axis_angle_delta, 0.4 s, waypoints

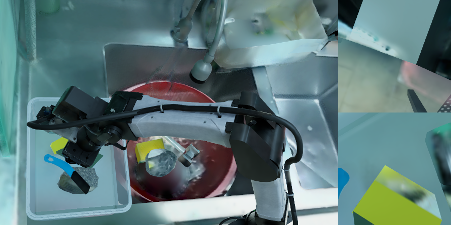R 340 15 344, 17 22 -96, 67 -74 -6, 43. L 270 478 621, 44 -2 -90, 1 -100 3, 92. Camera 75 193 1175, 28 -45 -85, -46 -84 29

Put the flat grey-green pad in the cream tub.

right position: 0.0 0.0 0.0; gripper: 3.2
left position: 0.0 0.0 0.0; rotation: 0.29 -0.77 -0.57 0.1
